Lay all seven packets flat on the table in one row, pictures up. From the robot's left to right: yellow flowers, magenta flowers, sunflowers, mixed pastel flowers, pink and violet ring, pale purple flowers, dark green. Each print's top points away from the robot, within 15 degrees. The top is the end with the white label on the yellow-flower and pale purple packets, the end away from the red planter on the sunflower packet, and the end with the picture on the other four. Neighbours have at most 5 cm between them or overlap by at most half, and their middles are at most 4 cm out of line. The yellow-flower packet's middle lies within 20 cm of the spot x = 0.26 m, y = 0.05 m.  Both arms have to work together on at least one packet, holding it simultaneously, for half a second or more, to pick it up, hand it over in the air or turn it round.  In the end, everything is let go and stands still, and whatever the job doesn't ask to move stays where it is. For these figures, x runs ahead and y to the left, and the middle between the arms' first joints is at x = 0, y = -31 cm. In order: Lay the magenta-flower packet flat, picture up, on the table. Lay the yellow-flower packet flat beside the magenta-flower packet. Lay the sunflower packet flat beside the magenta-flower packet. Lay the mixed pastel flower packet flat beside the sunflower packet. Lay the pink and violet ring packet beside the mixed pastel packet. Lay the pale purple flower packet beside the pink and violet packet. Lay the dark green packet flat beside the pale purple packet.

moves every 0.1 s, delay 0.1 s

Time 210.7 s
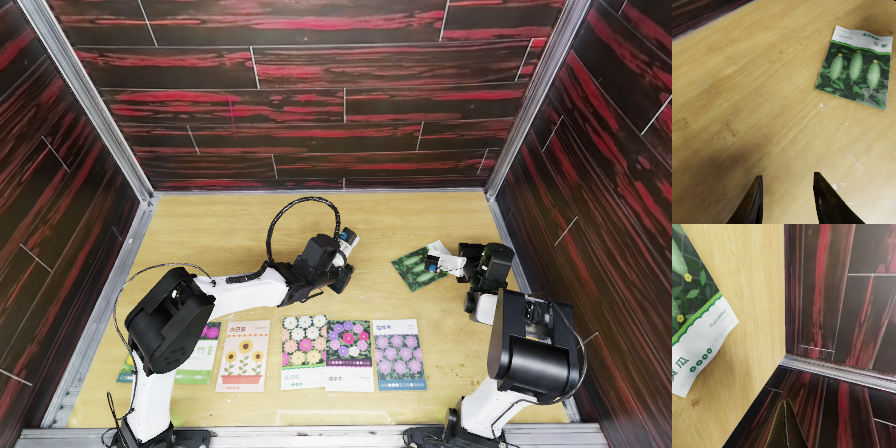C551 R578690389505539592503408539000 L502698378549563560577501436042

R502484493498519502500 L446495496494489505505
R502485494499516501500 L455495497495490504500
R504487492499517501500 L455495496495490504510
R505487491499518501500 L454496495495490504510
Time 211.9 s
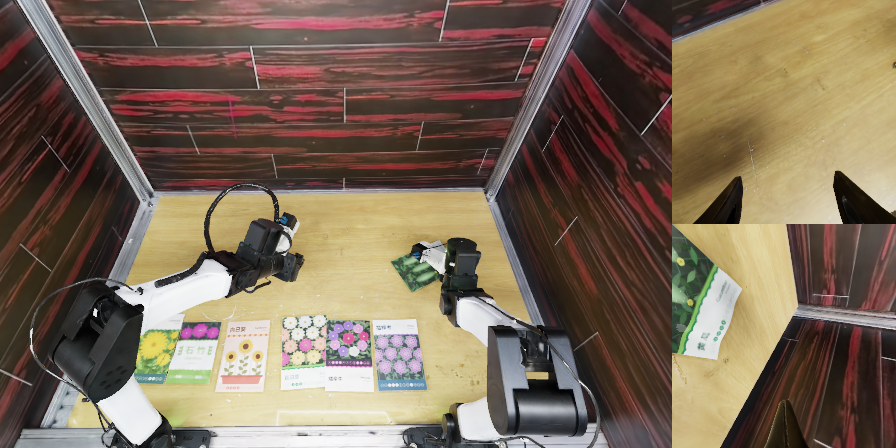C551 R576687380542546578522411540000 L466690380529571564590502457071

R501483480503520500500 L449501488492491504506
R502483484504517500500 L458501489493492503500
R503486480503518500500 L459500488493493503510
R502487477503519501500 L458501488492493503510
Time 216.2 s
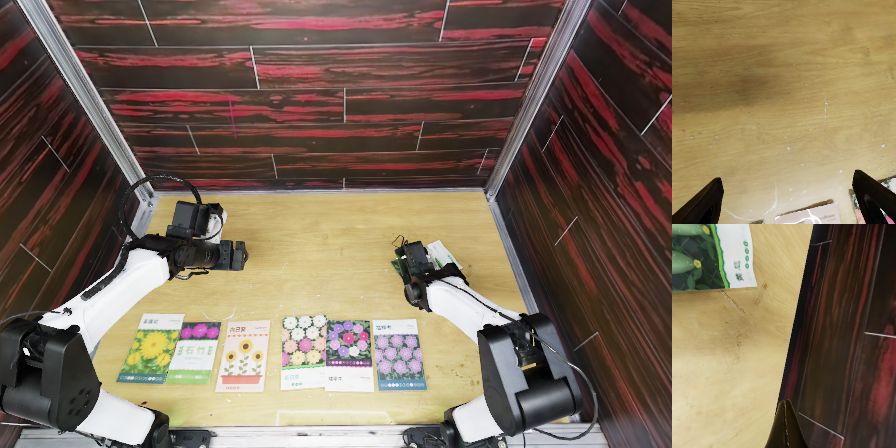C551 R574691361571558540555419520000 L432683375517583553599487489094

R498502519501504513500 L539509502498493487500
R499502524502505515500 L547509502498494485500
R499501516501504512500 L536510501498495488500
R498501515501504512500 L536510502498494488500
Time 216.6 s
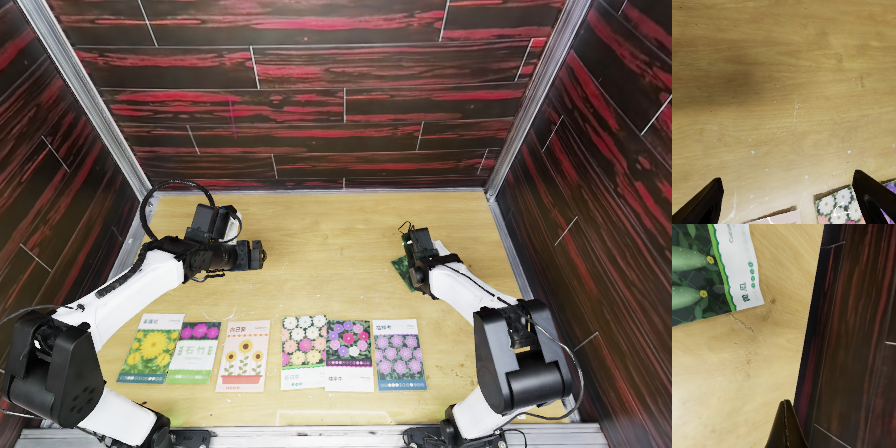C551 R574693367565566538566426516000 L444684374524581553597476493094

R498502517501504513500 L539509502498493487500
R499503522501505515500 L547512501497494485500
R499501516501504512500 L537511501497495489500
R498501516501504513500 L536510502498494488500
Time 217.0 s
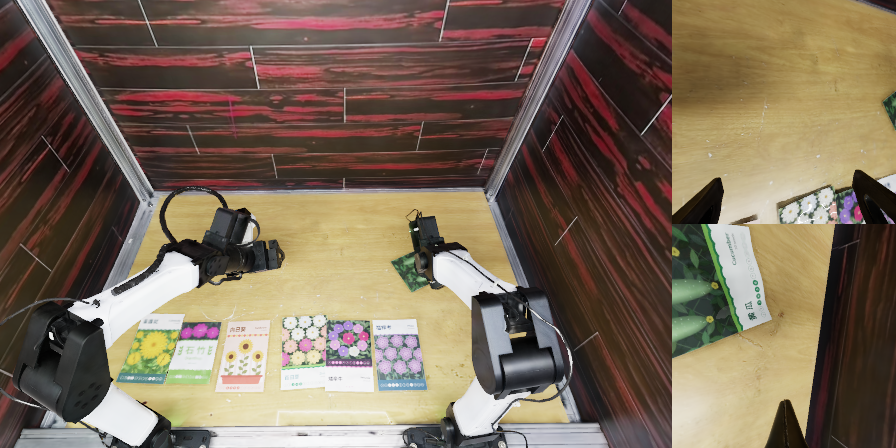C551 R575695373557574536576436511000 L457686373533579552593463498094

R497502517500504514500 L539508502498494487500
R499503522500505515500 L548508502499494485500
R499502515500504512500 L538508501499495488500
R497502514500504512500 L537507503499494488500
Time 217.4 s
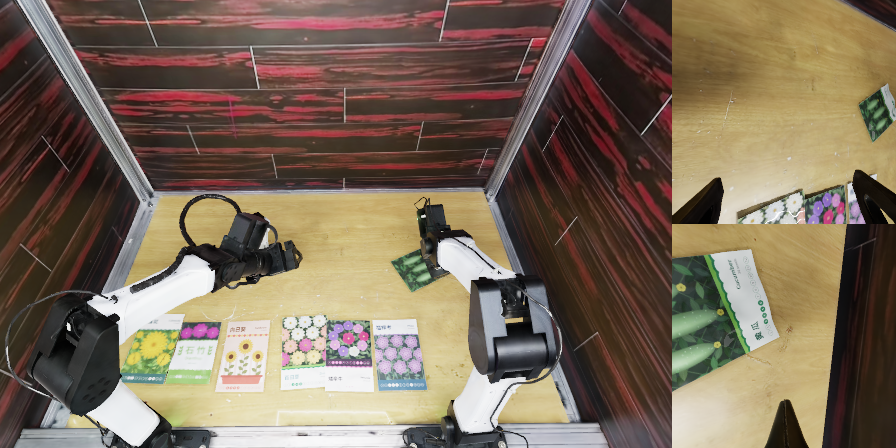C551 R575697380549581534584446507000 L468687372540576552588453502094

R497502515500504514500 L540505503499494487500
R498502522501505516500 L547508503498494485500
R499501516501504512500 L538507502499495488500
R497502515500504512500 L537506503499494488500
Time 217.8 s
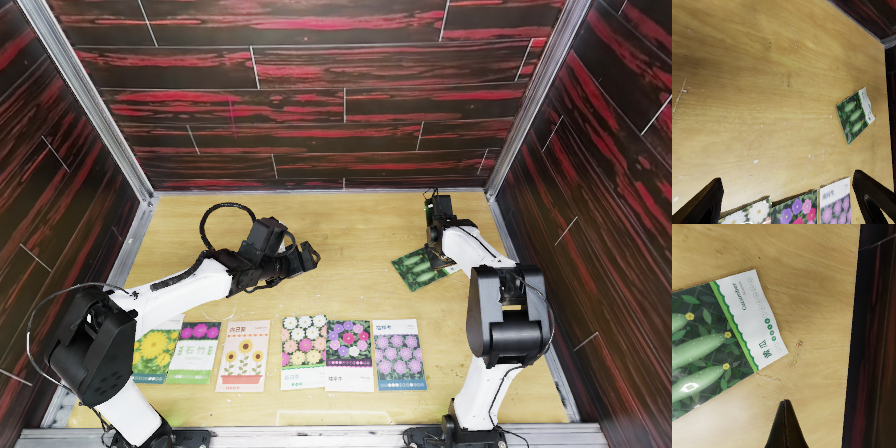C551 R576698385540586533590457502000 L480689372546572552582443506094

R496503516500504514500 L540504504500493487500
R497503522500505516500 L548505503499493485500
R499501515500504512500 L538506502500495488500
R498502514500504513500 L537505503499494488500
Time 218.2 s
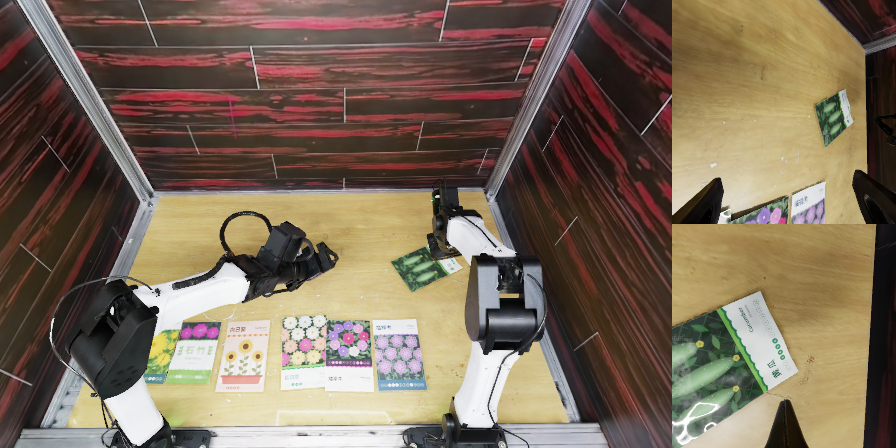C551 R576700391530590532595469498000 L492690371553567552575434510094

R496502515499504514500 L539504504500493487500
R496503521500504516500 L546505504500492485500
R498502515500504512500 L537507501500494488500
R497502512499504513500 L537507501499494488500
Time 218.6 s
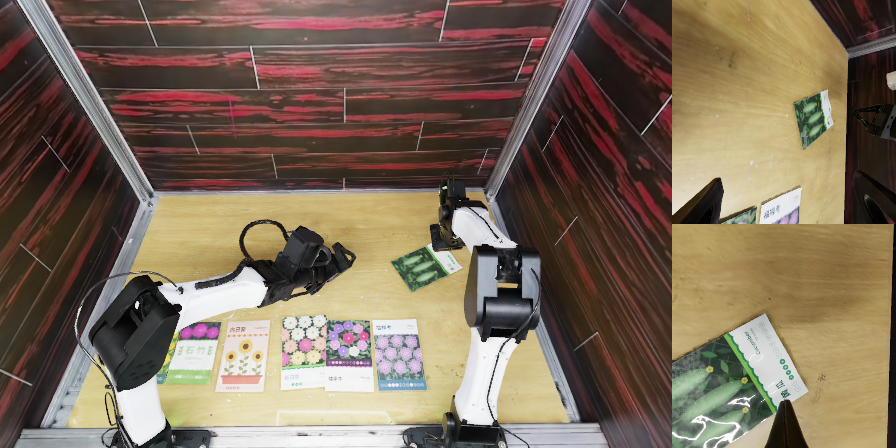C551 R576702397520593532598481493000 L503691371558562553566426513094

R495502515499504514500 L539504504499493487500
R496502521500505516500 L546504504500492485500
R497502514500504513500 L536506501500494488500
R496506506499502510500 L536508499499494488500
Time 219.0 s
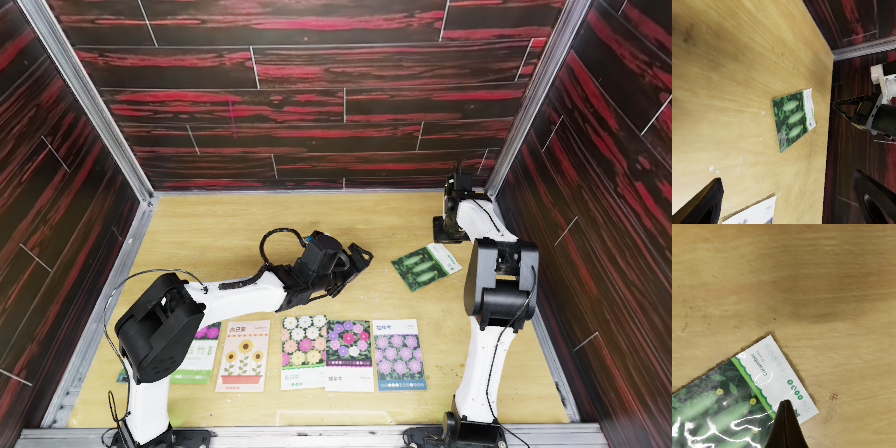C551 R577704403511594532599493488000 L514691371562555555557419517094

R495509503499501508500 L538507501499493487500
R495512506499501507500 L546506502499493485500
R497510506500501505500 L535507500499495488500
R499507506500501503500 L536508498499495488500
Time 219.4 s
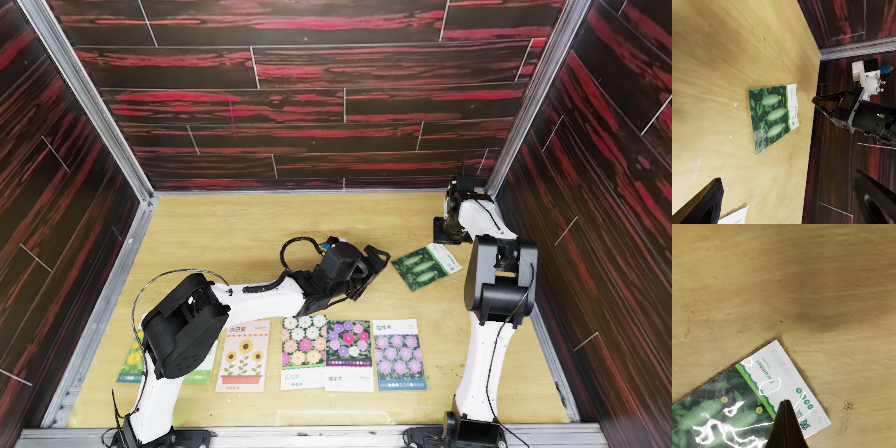C551 R576709403505595529599499487000 L526692371566549557547414520094

R499503505 L535507500499494488500
R500503505 L538507501499493487500
R500505504 L535510497499494488500
R499505502 L527515497499495491500
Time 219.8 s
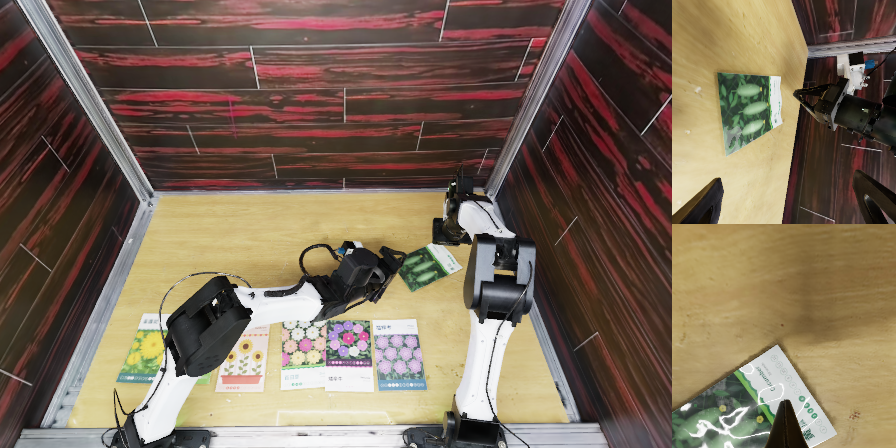C551 R576710404505595530599499487000 L536692371569542559536409522094

R499504501 L519518499499495493500
R499503499 L513519501499496494500
R499503499 L511518500499496495500
R499503498 L510516498500497496500
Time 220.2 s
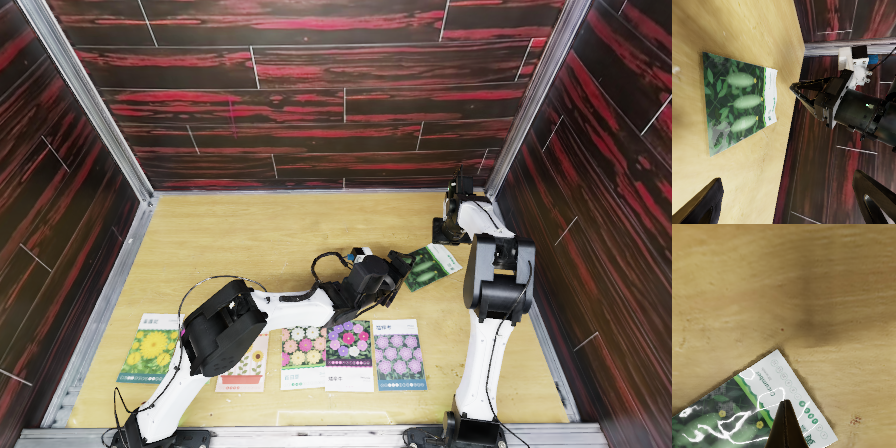C551 R576710405505595531599499487000 L541695371569539560531408524094

R499503498 L509516497500498497500
R499503498 L507517497
R499503498 L505519497
R499503498 L504520497
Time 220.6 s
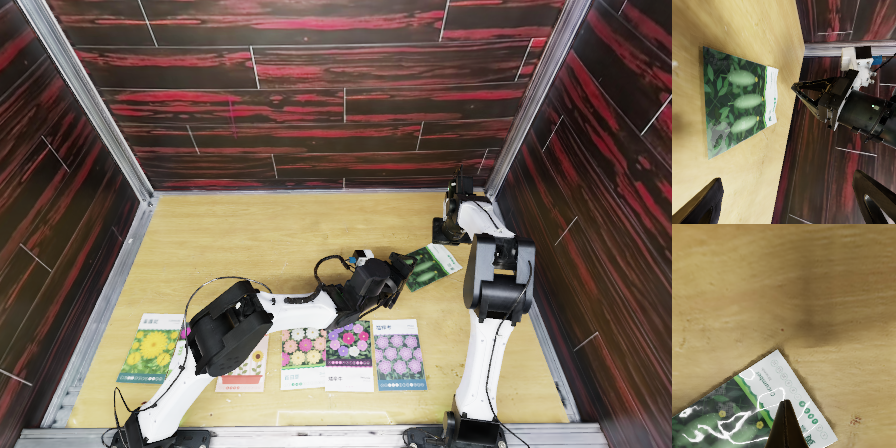C551 R576710405505595531599499487000 L542697371570538561529407524094

R499503498 L503518497
R500503498 L503516497
R500502498 L503515497
L502516496
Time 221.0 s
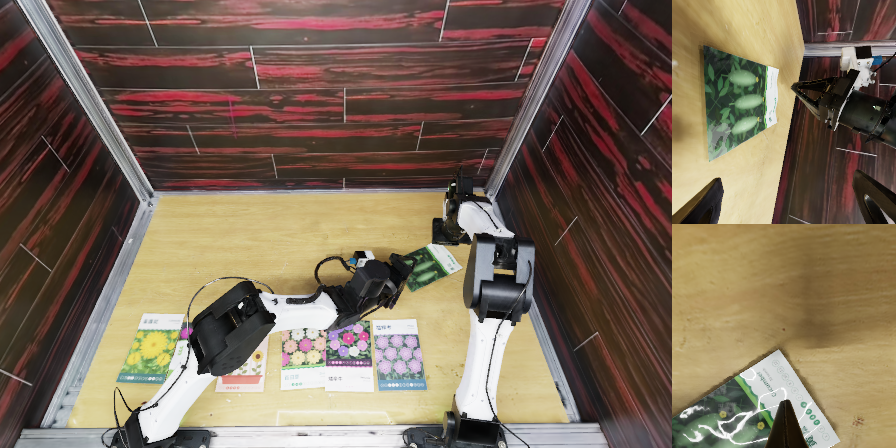C551 R576710405504595531599500487000 L542697371570537561528407524094

L502516496
L502516497
L502517496
L502517496
L502517496
L502517496
L502517496
L502516496
L501510497
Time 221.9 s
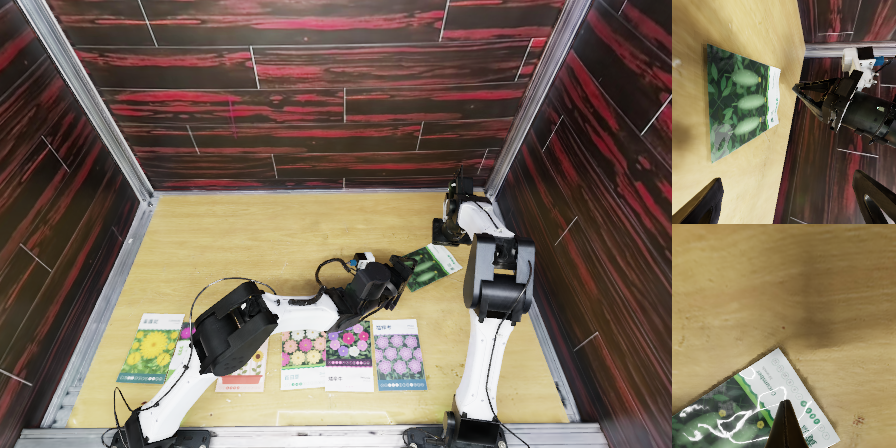C551 R576711404504595530599500487000 L543700371570537561528407524094

L500504499
hold
hold
hold
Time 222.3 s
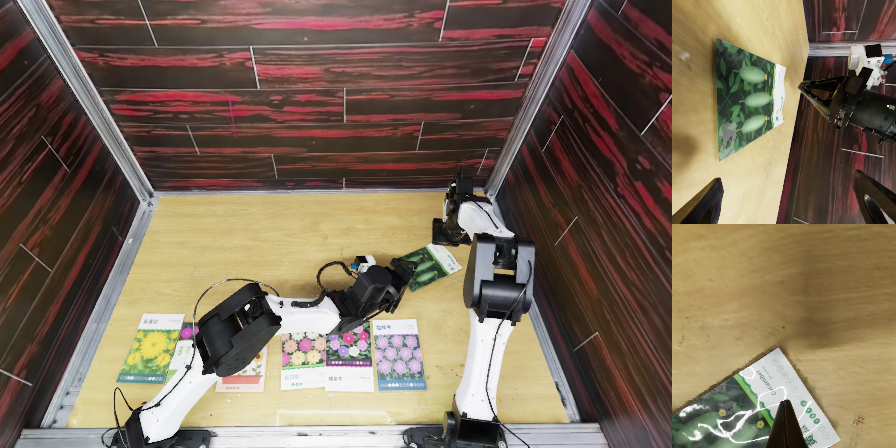C551 R576711404504595530599500487000 L543701371570537562528407524094

hold
L498501500
L498502500
L498502500
L498502500
L498503499
L498503499
R503509502 L501508503
R506518504 L503512506500502501500
R505524504 L503517507
R503525504 L505515506
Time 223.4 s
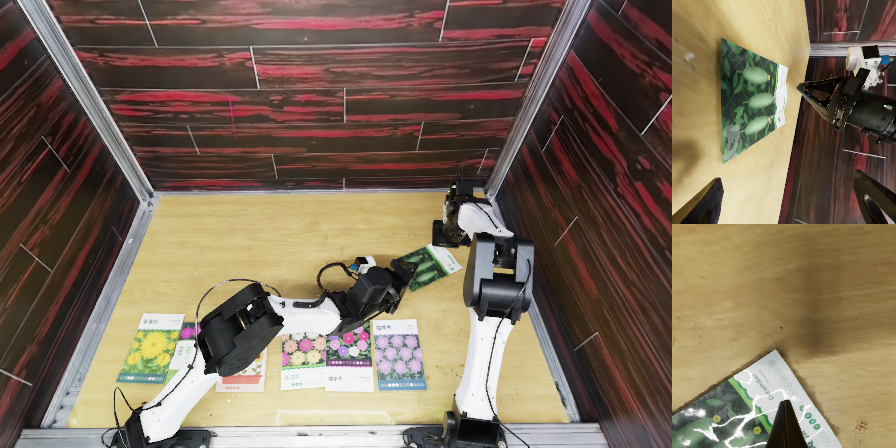C551 R577715404504596528599500486000 L543705371569538561529408525094

R501519504 L505510505
R499514504504499499500 L506504506502501498500
R499513503504499500500 L505506507
R499516500 L505511507
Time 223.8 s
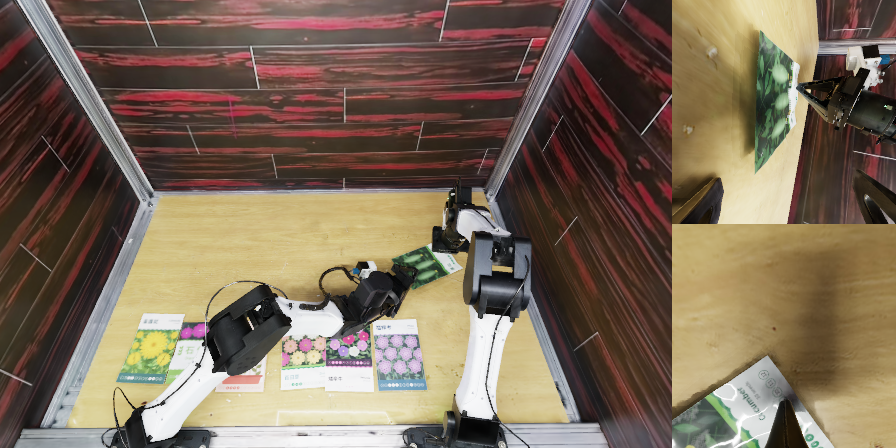C551 R577719404504595530599500486000 L545708371570537561528407524094

R499516500 L504511507
R499515499 L503511506
R498515500 L509509512499501503500
R499514500 L516507519498501504500
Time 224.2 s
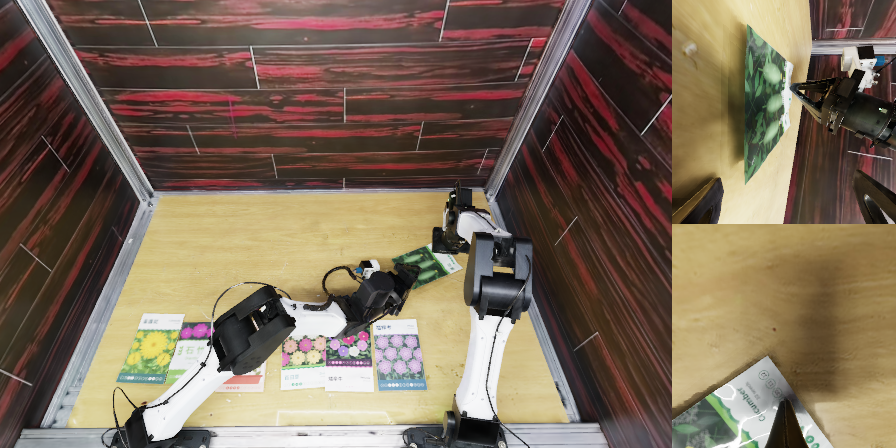C551 R577719404504595531599501486000 L547708373571534562525406523094

R499514500 L522506525498501504500
R499513500 L522505526498501505500
R499509501 L512503517497501505500
R499505501 L503500509497502505500
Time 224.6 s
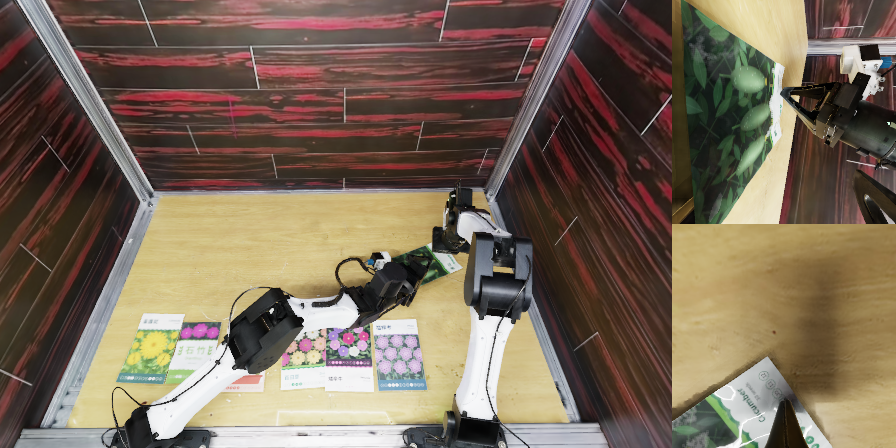C551 R577719405504594533599501486000 L556708380571533562525406523094

R499504500 L497498504498502504460
R498503501 L496498503499501503460
R498493501 L497495504500501502460
R498483501 L498492505500501501460
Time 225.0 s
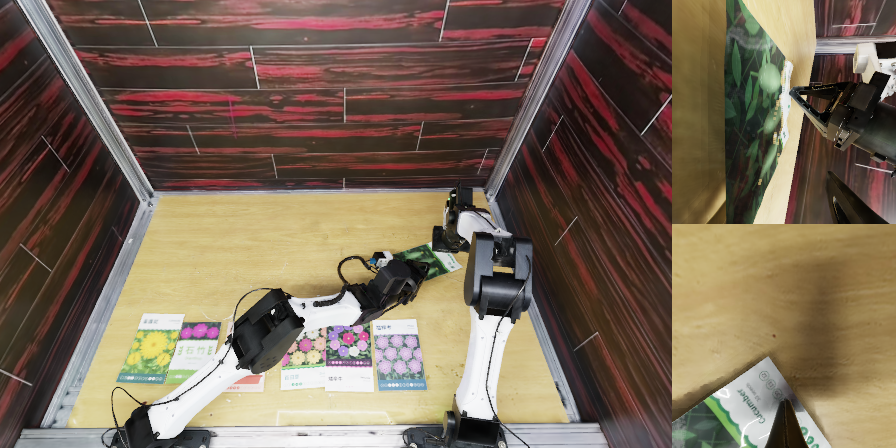C551 R577719405504595532599501486000 L556710380571537561527407525046

R498470500 L498492505500501501460
R499458502 L498492505501501501474
R500450496501499496514 L498491505501501501490
R502444490502499492510 L497493505
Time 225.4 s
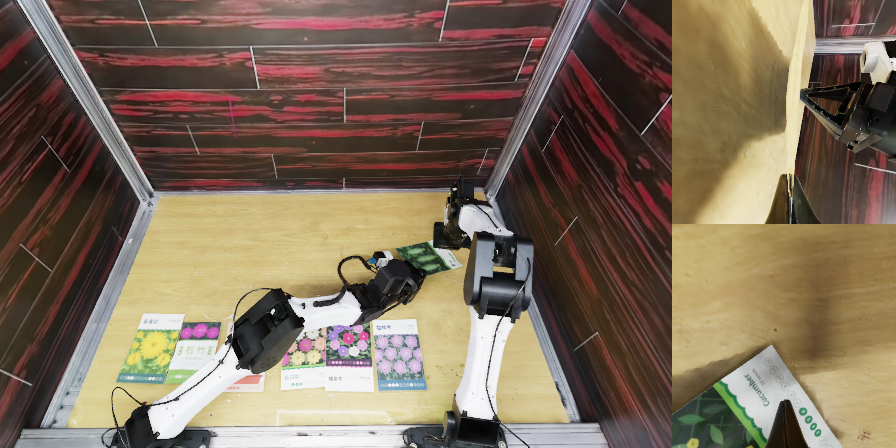C551 R577713404503596528599501485003 L556709380571536561527407524003

R503441485502500490506 L497494504
R505436484504500487508 L497494504
R504436482504500486509 L497494504
R503440482503499486506 L497494504
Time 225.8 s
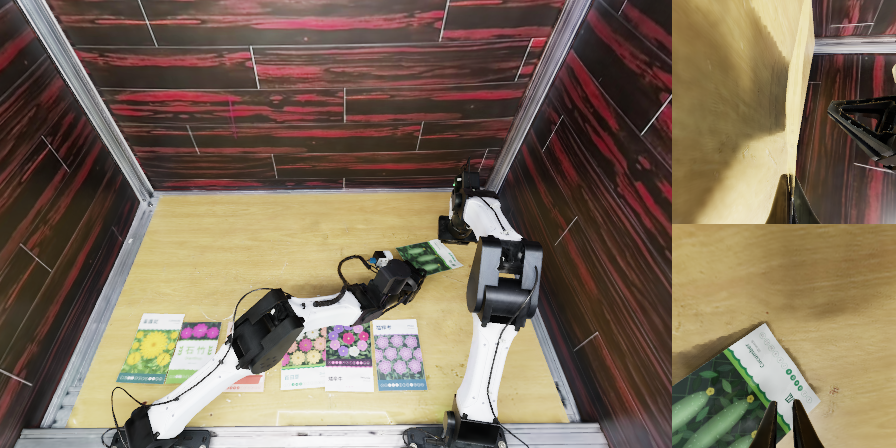C551 R579700399511595528599494484018 L556709380571536561527407524003

R505437477502500484510 L497479504
R507433473501501482510 L497464504
R507433474502501482506 L484453496496505500497
R507433477503500483500 L471445489493510498497
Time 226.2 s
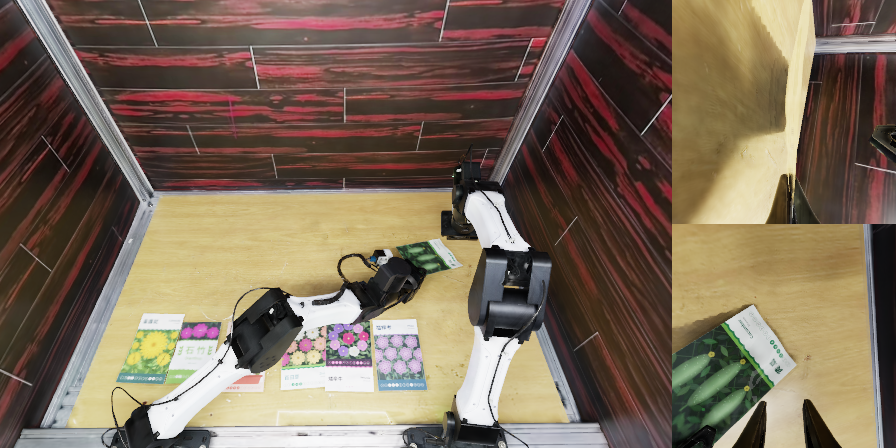C551 R579689393521594526597483484028 L555708380571538560529408525003

R507445483504500486500 L462447483491514496497
R506457487503500489500 L462452482491515494497
R505467491503500491500 L467464479490516494497
R495471488503496491505 L469477473489518494497
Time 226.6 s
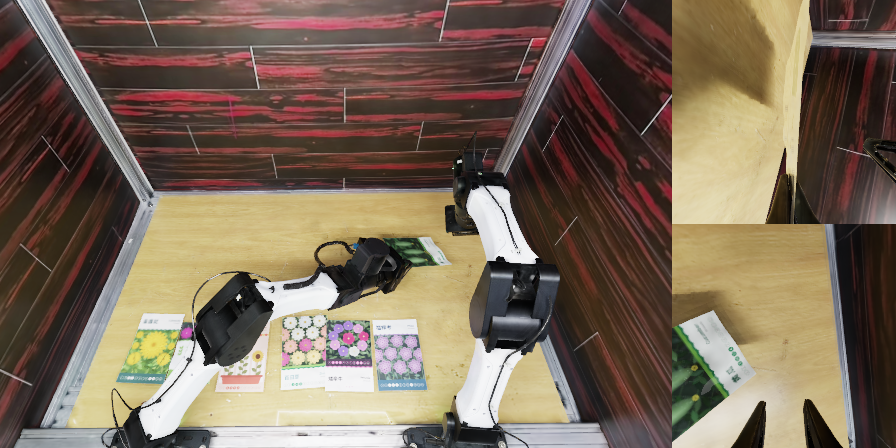C551 R581678388530592525595473483029 L541694377577543547532410531003

R486472483504493491505 L469482470488519494497
R480473479504491491500 L469481470489518494497
R486476485504493493500 L481478479493513494497
R489478488504493493508 L486477481495512494497
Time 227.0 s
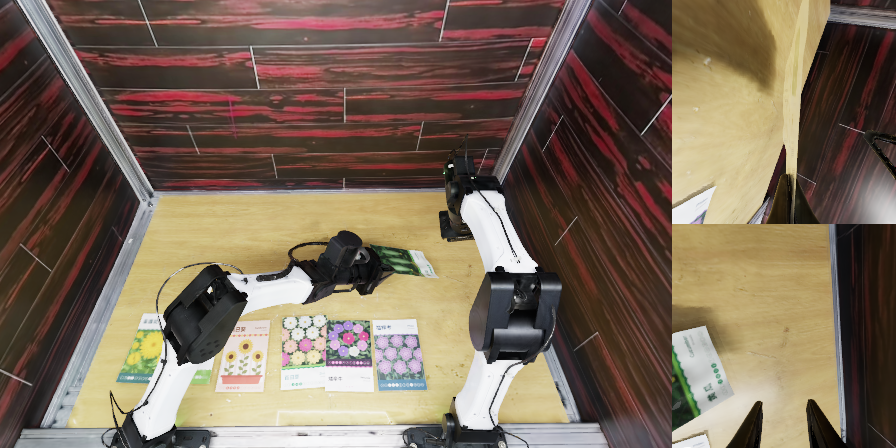C551 R576675383532591526595470489033 L531694371582547532534414537003

R491482488504493492508 L488480481496511495497
R488484485503492492505 L485486480495510496497
R488481488505493493500 L485486485496509497497
R491479492506494493500 L487484488498508497497
